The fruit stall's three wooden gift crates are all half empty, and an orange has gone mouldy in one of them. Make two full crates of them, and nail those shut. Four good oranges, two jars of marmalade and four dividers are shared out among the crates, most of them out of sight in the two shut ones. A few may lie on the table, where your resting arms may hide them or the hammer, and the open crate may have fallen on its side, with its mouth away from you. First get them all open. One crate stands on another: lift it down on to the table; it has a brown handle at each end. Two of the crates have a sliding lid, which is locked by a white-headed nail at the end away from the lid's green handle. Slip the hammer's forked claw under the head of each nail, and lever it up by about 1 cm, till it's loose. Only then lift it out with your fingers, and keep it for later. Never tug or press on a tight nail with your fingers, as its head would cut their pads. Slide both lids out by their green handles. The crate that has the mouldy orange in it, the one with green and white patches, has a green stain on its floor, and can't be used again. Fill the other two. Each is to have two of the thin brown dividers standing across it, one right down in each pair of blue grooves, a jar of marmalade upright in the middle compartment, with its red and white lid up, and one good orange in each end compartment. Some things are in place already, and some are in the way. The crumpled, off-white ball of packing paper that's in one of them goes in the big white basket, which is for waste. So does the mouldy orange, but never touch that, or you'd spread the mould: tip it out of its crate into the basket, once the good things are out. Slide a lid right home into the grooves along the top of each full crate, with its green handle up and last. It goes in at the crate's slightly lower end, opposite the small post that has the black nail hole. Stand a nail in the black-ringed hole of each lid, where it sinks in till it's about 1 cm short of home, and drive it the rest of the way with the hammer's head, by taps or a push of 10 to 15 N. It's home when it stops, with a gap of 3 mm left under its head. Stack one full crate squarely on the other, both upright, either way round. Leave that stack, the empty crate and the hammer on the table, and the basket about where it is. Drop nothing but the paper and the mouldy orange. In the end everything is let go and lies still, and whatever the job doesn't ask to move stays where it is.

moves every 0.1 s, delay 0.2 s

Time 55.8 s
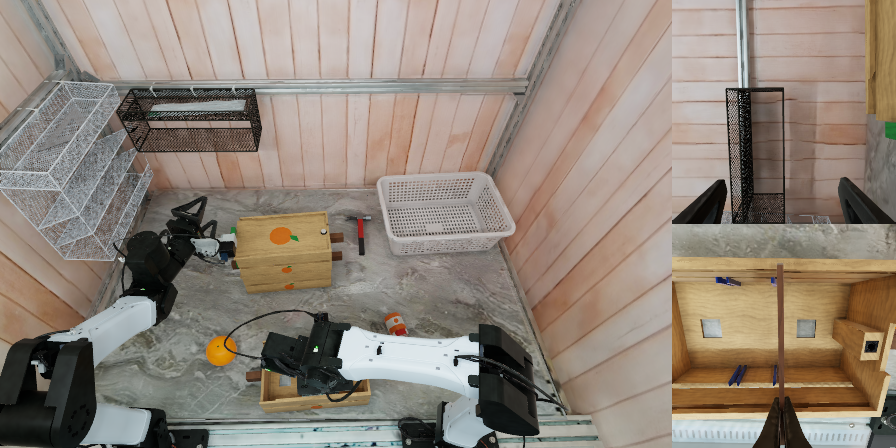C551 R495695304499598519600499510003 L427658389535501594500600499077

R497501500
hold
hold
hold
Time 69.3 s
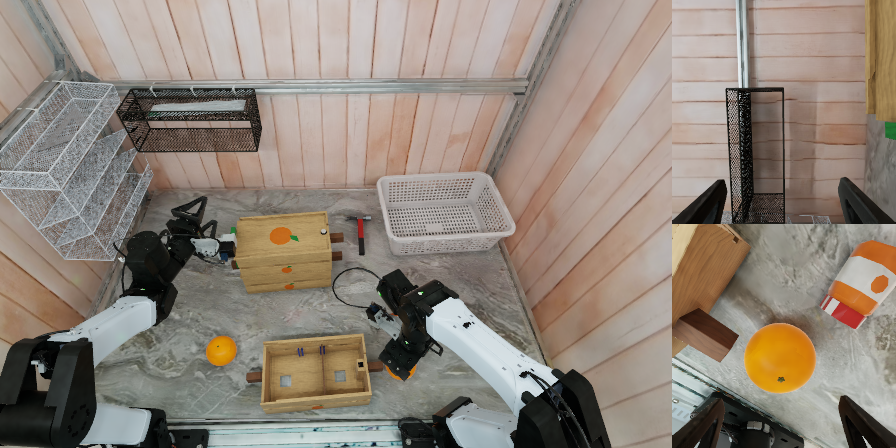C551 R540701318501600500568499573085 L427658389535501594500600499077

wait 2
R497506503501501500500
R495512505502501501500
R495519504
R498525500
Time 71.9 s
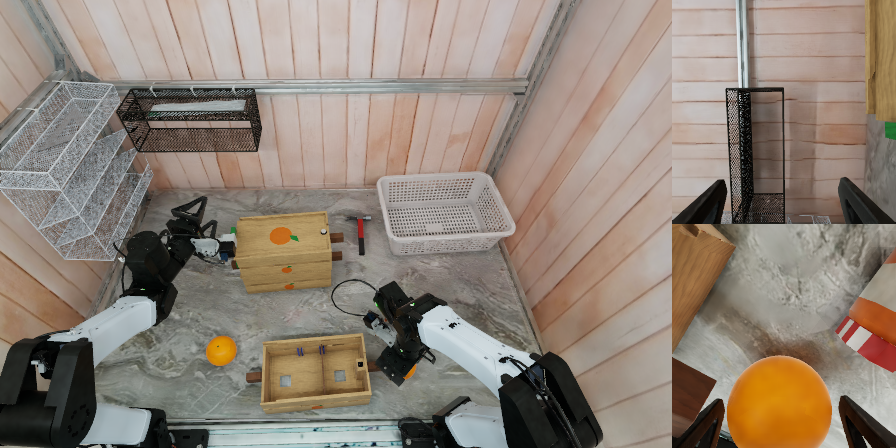C551 R539713318500600501568499573085 L427658389535501594500600499077

R501500500500501500495
R501500500500501500490
R501500500500500500490
R501500500500500500490
R501500500500500500490
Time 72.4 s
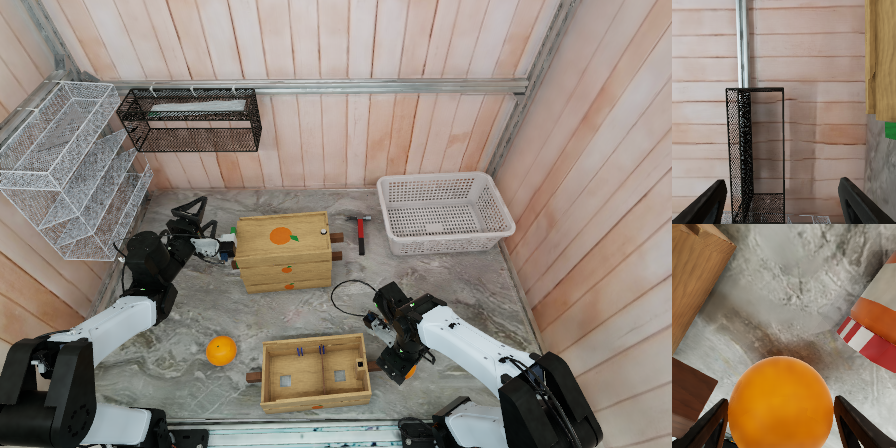C551 R539713318500600501569499573073 L427658389535501594500600499077

R501500500500500500490
R500500499500500500490
R500500499500500500490
R500500499500500500490
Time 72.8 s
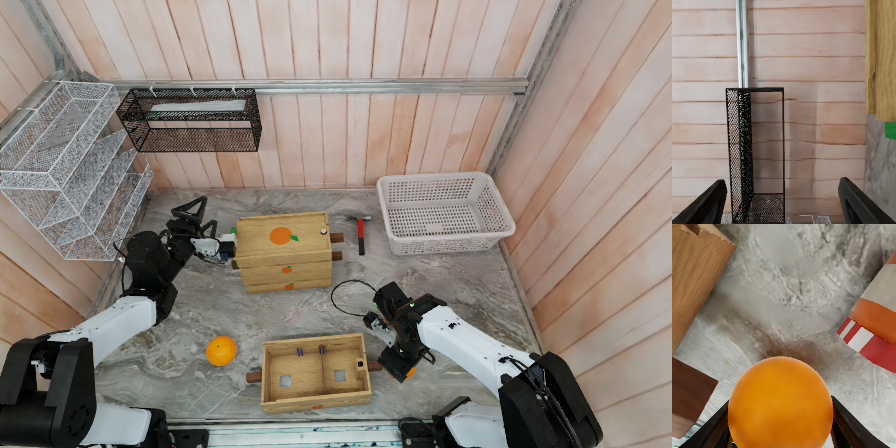C551 R539713318500600501569499573065 L427658389535501594500600499077

R501499500500500500495
R501499500500500500495
R500499499500500500495
R500499499500499500505
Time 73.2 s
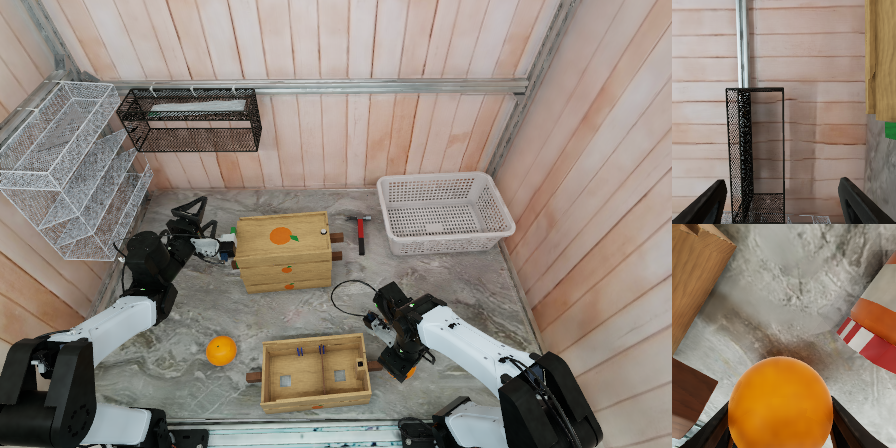C551 R539713318500600501569499573065 L427658389535501594500600499077

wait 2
R504485493497499498500
R507471487494497497500
R504449490496494497500
R499435494498490499500
R489429496499485499500
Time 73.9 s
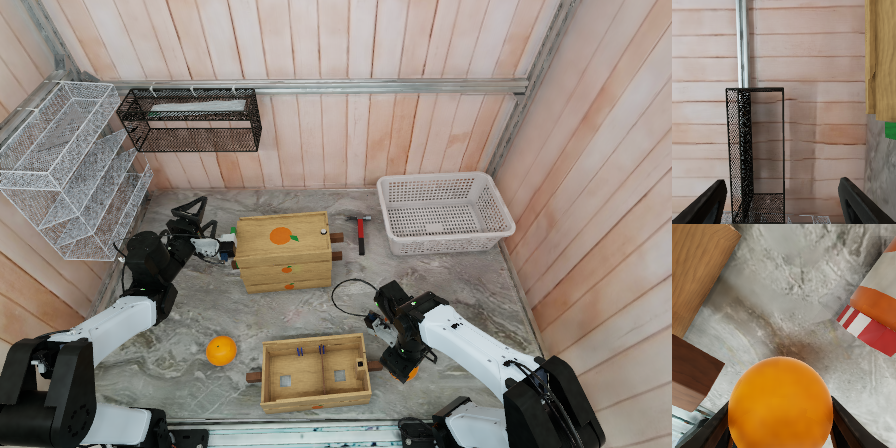C551 R540706317501600499568500573065 L427658389535501594500600499077

R483430494499481499500
R467442492499475499500
R455454492499471499500
R442480491499467498500
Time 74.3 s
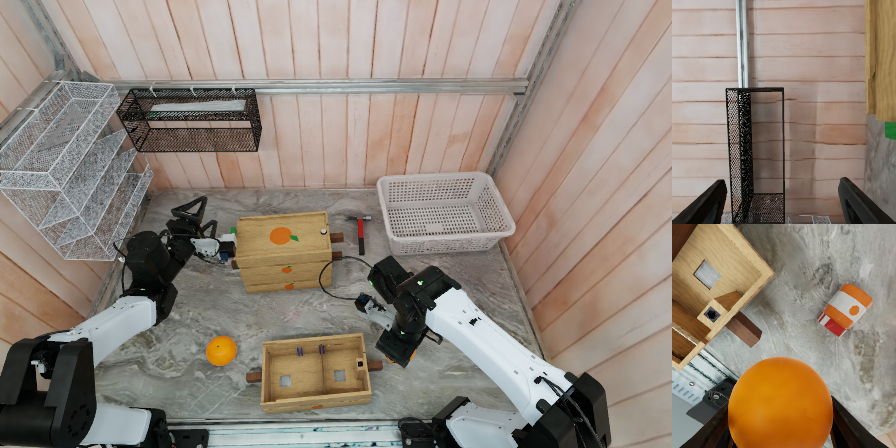C551 R532683319497600505554498584065 L427658389535501594500600499077

R434498492500466499500
R440522491500466498500
R446536494500468499500
R462537498501474500500
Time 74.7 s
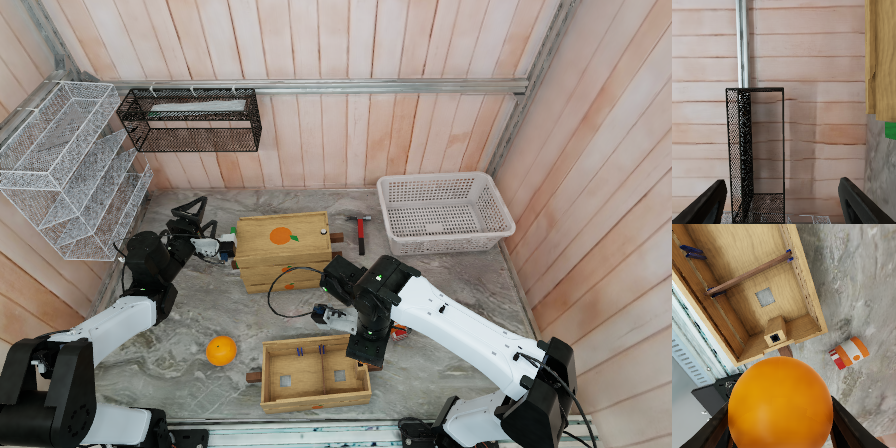C551 R513680315499600501519499598065 L427658389535501594500600499077

R476536500501479500500
R486526502501486501500
R490518503501489501500
R492511503501493501500
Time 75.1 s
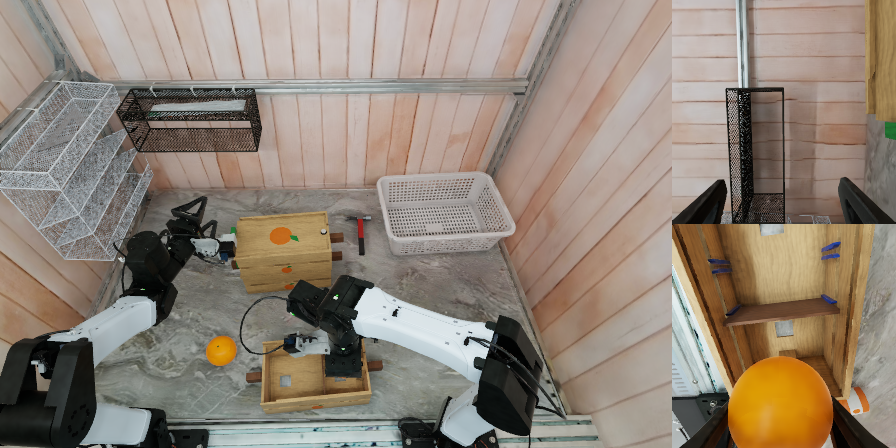C551 R505692313501600500497500600065 L427658389535501594500600499077

R494507502500495501500
R496505501500497500500
R496504501
R497504500
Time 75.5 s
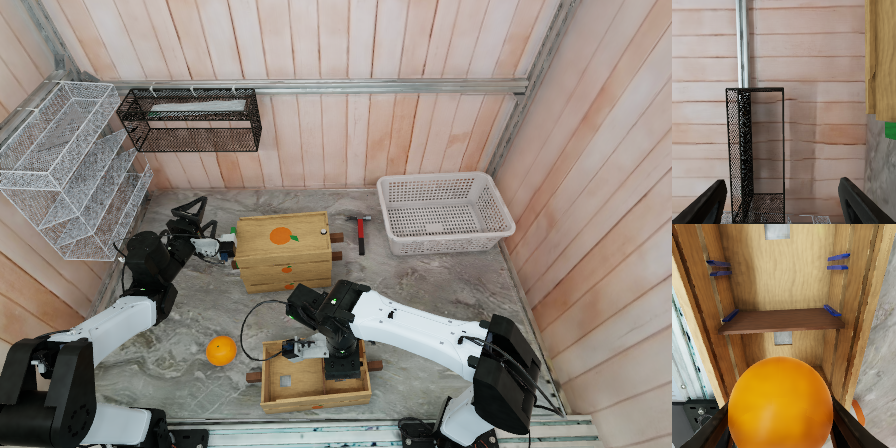C551 R504693313499600500493499600065 L427658389535501594500600499077

R497504500
R498504500
R498502500
hold
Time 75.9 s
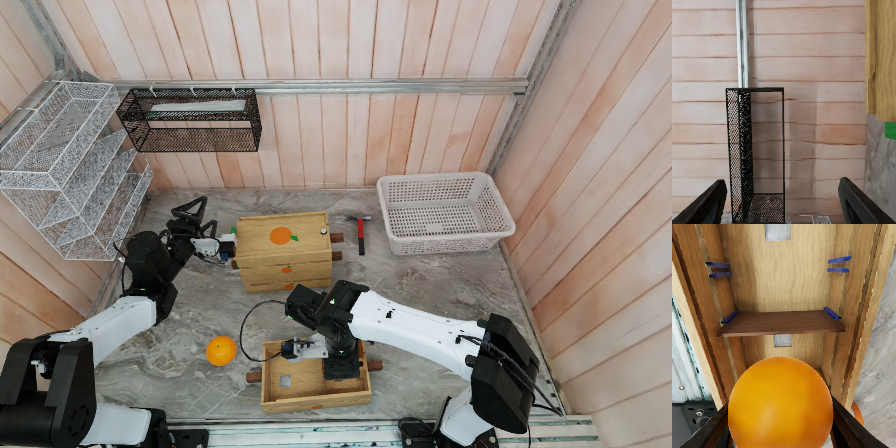C551 R504694314500600500492500600065 L427658389535501594500600499077

hold
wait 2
R498506502501499501500
R496513504501498502500
R498520503
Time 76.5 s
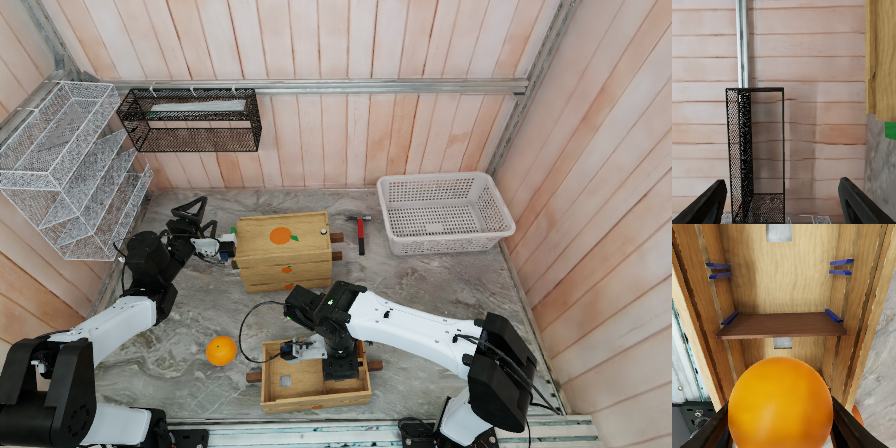C551 R503694314499600500491500600065 L427658389535501594500600499077

R499523503
R500524502
R499523503
R498518503
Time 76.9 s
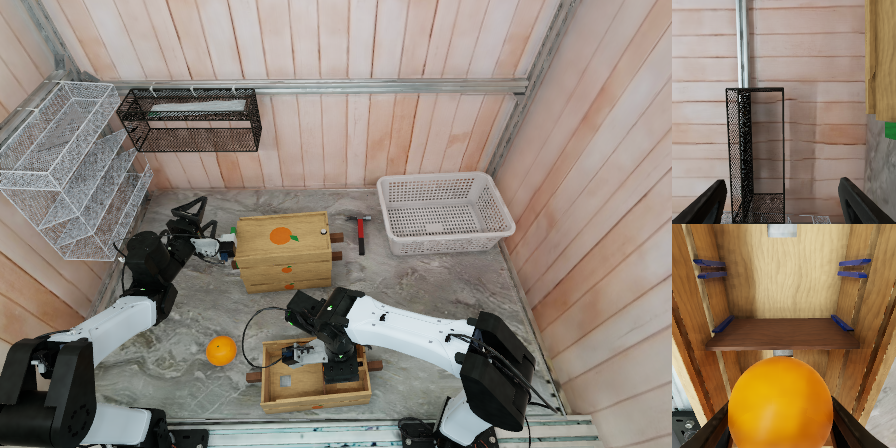C551 R504701313500600500489500599065 L427658389535501594500600499077

R497515503501500501500
R497512503
R499512503
R501511502
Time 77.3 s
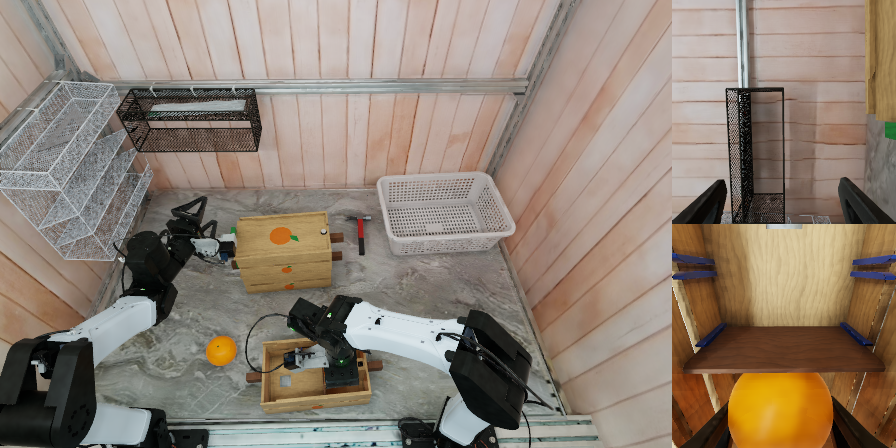C551 R504707313499600500489500599065 L427658389535501594500600499077

R500510502
R500507502
R501507502
R503508502
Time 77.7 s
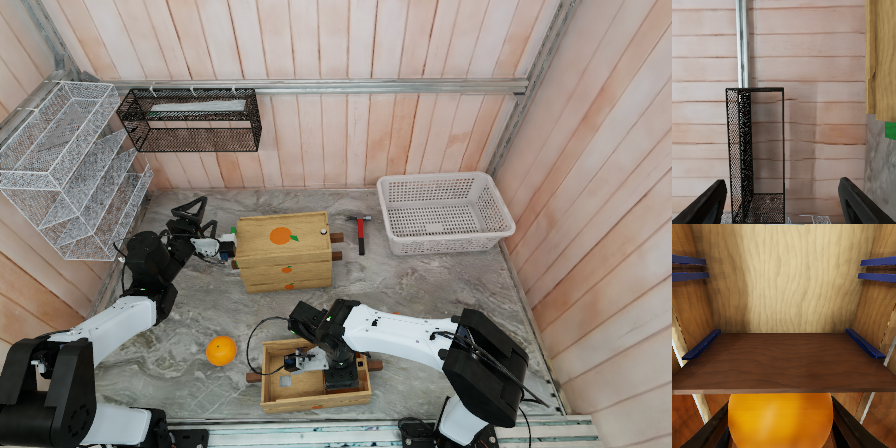C551 R504710313499600500488500599065 L427658389535501594500600499077

R503507501
R502505501
R501502502
R501502502
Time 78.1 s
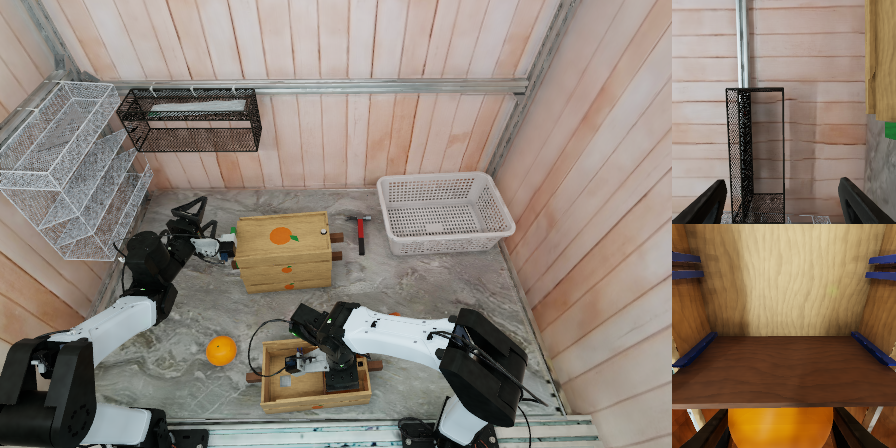C551 R504711313499600500488499599065 L427658389535501594500600499077

R502502501
R502502501
R502501501
hold
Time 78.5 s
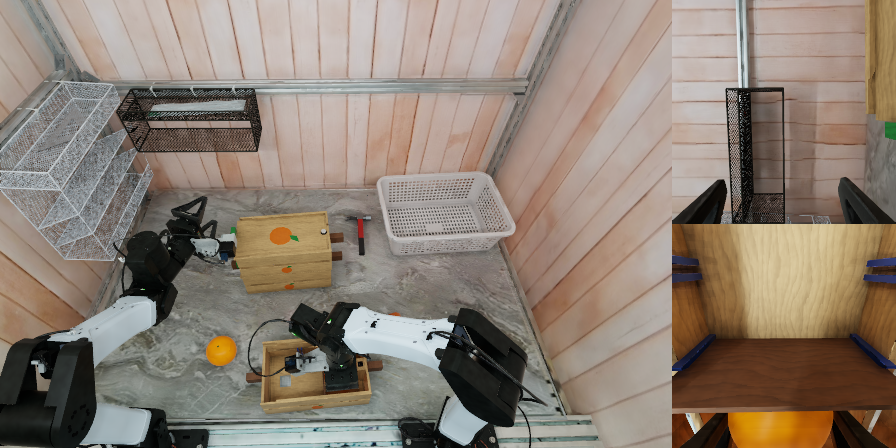C551 R504712313498600501488499599065 L427658389535501594500600499077

hold
hold
R501500500499500499514
R501500500499500499506
hold
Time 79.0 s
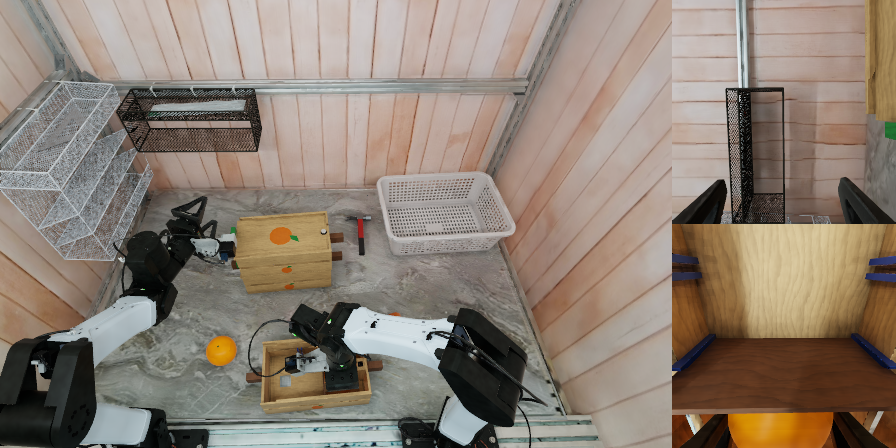C551 R504712313499600501488499599069 L427658389535501594500600499077

hold
R499498501
R499498501
R499498501
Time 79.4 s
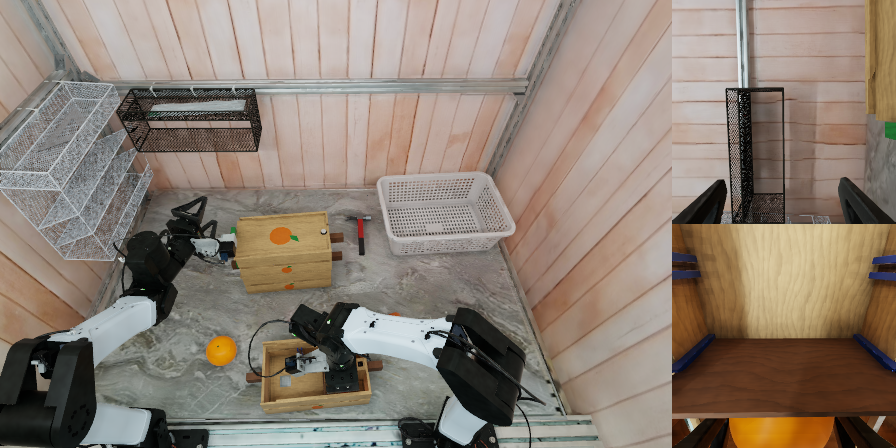C551 R504712313499600500488500599071 L427658389535501594500600499077

R503483498499501499500
R507467496498501497500
R503454499500504499500
R500447501502507502500
R504448504506516508495
R510452505509524511495
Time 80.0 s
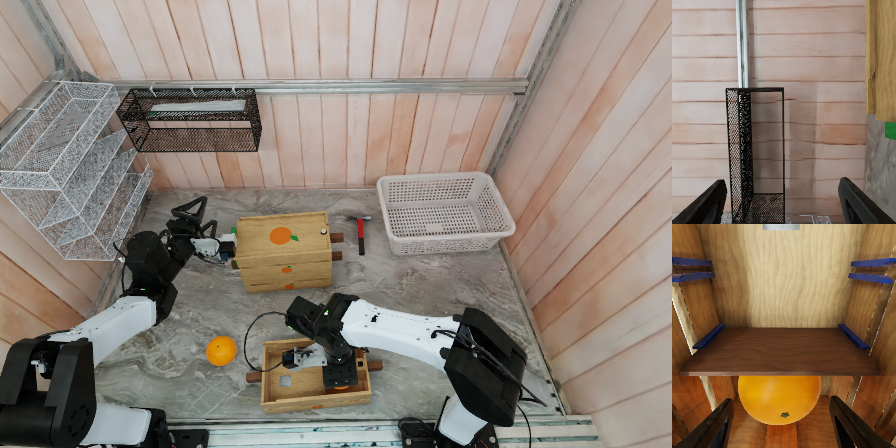C551 R502702314499600500490500599071 L427658389535501594500600499077

R520460511510530514494
R524465517511532516500
R530476523511534516500
R532483527512534517500
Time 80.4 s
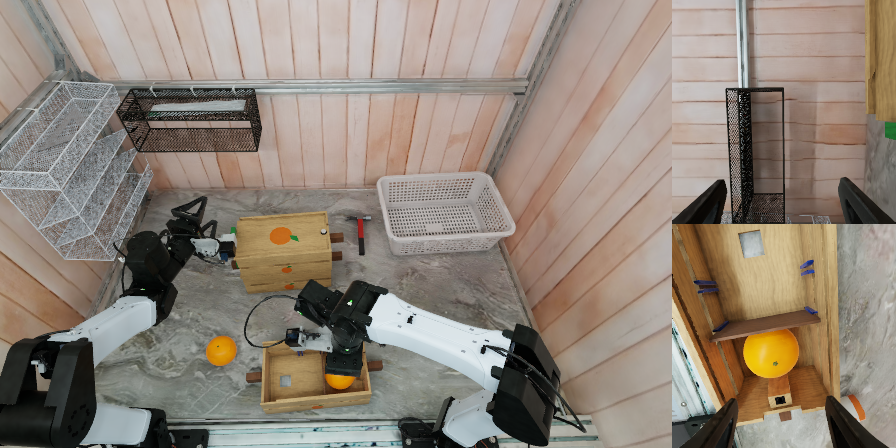C551 R506688317486599511514491599063 L427658389535501594500600499077

R533490532513534518500
R533492537515533520500
R532497540517533521500
R531501543518533522500
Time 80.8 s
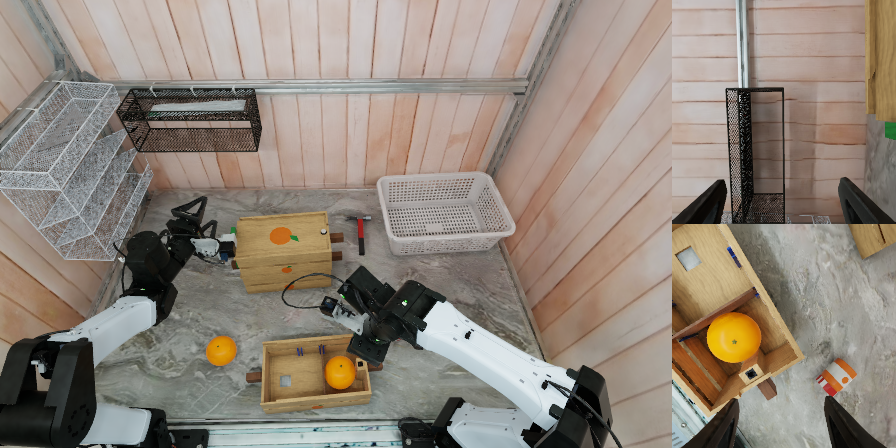C551 R519685325479594527549487586063 L427658389535501594500600499077

R529508542519532523500
R527512542520532523500
R521518535520529522500
R515521531520527521500
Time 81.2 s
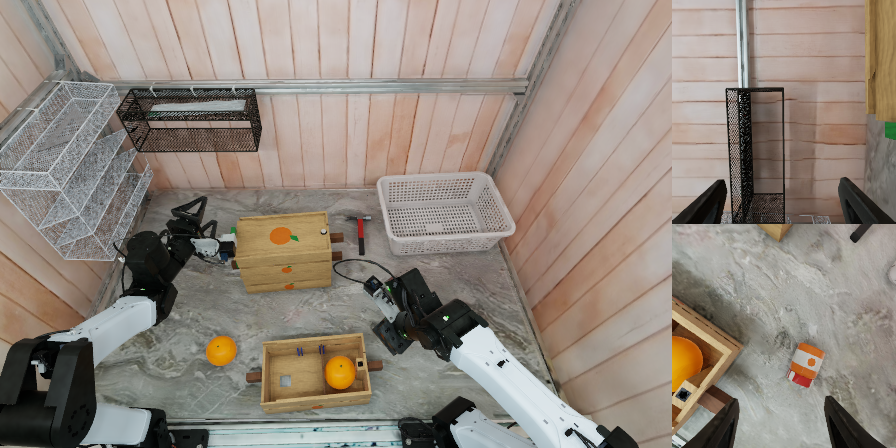C551 R534691334479586547579487560063 L427658389535501594500600499077

R507520524518522519500
R502517521517519517500
R498508520516515514500
R498502518514512511500
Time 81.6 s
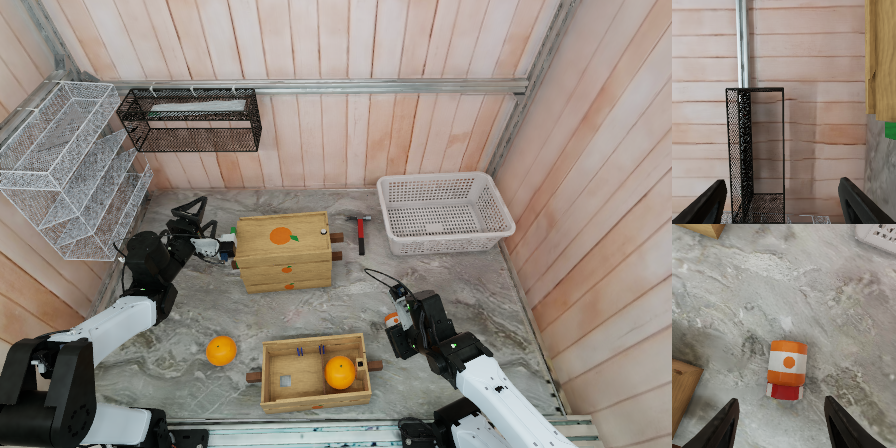C551 R539705336480579558592494540063 L427658389535501594500600499077

R498495517513509509500
R498493514511507507500
R498492512510505505500
R498491511509504504500
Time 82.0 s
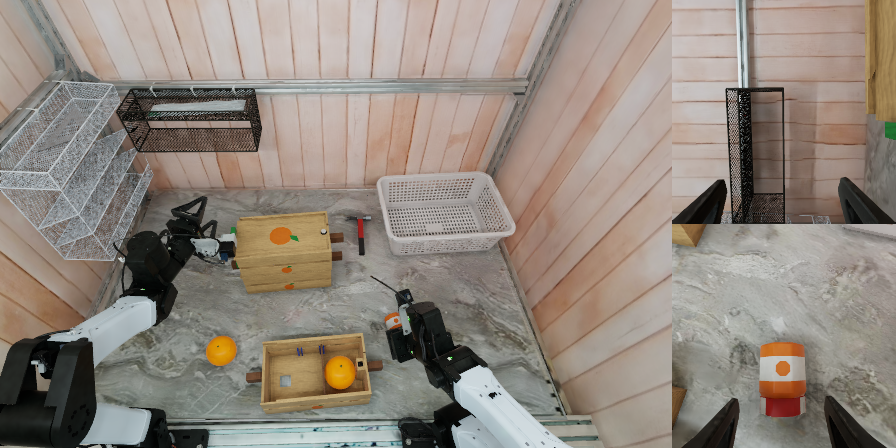C551 R540709338481575564595497531063 L427658389535501594500600499077

R498491509508503504500
R497491508507503504500
R497492507506502503500
R498492507506502503500
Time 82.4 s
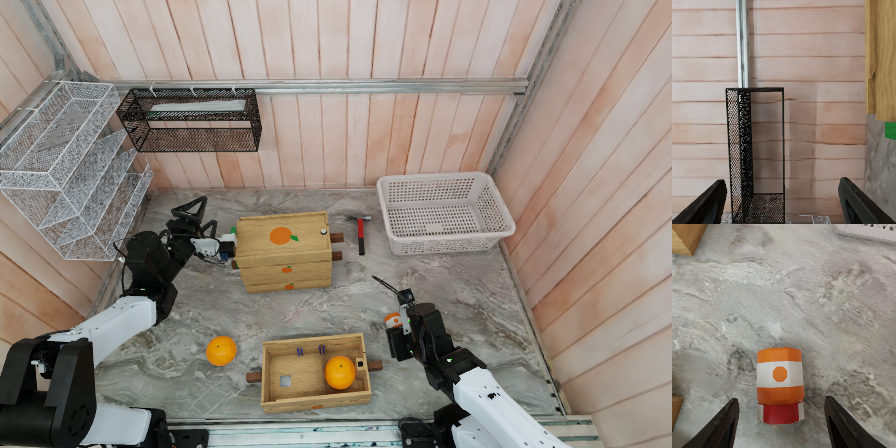C551 R540709339482573566596498529063 L427658389535501594500600499077

R498492507506502503500
R499494505504501502500
R499496503
hold
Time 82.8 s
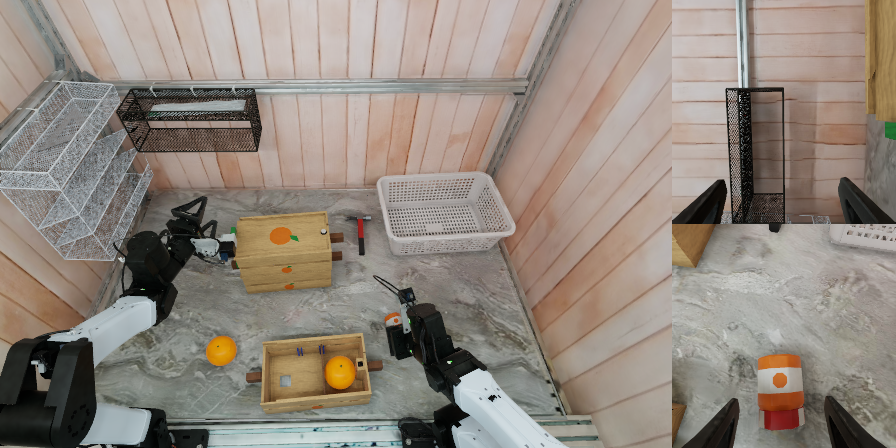C551 R539708341481570569596499528063 L427658389535501594500600499077

hold
hold
hold
R499503501501498500500
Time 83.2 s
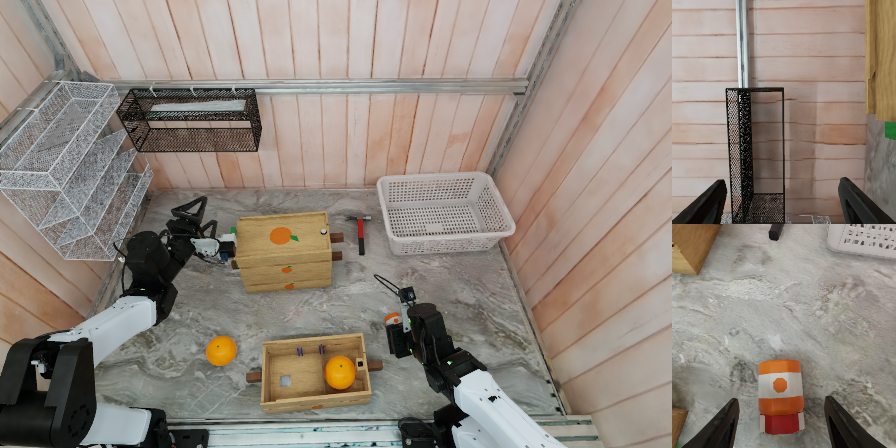C551 R539707341481569570596499528063 L427658389535501594500600499077

R497505502502497501500
R497509502501496500500
R497512501500496500500
R497513502501496500500
R498515501500497500500
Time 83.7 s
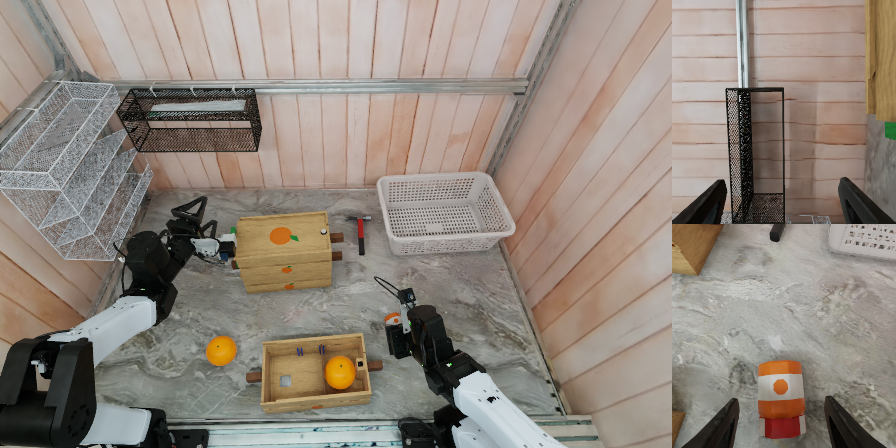C551 R539709342480567571596499529063 L427658389535501594500600499077

R498511501500497500500
R497507502
R498506502501498501500
R498508500
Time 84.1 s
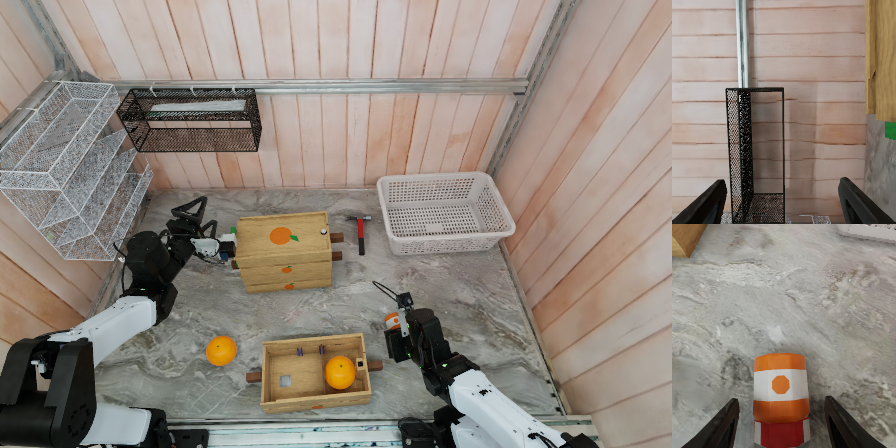C551 R539714341480569570596498529063 L427658389535501594500600499077

R498509499
R499508499
R499508499
R498506499
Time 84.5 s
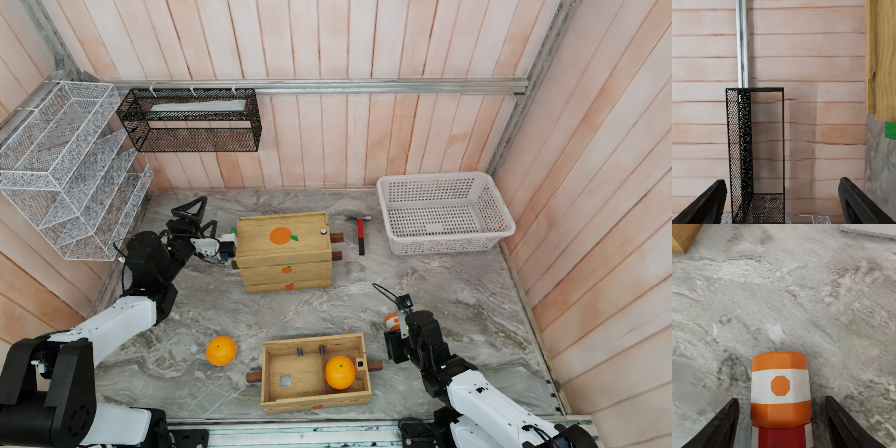C551 R539716341480569570596498529063 L427658389535501594500600499077

R498504499
R498501500
R498501499
R499502499
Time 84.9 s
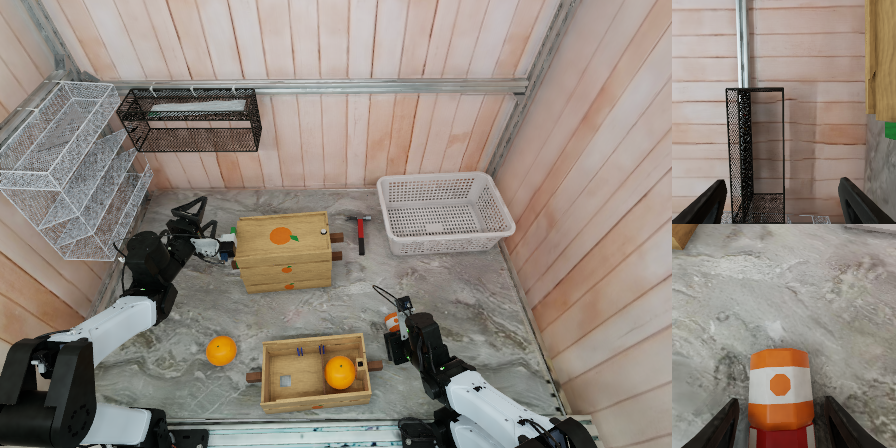C551 R539717341480568570596498529063 L427658389535501594500600499077

R499502498
R499502499
R499502498
R500502499
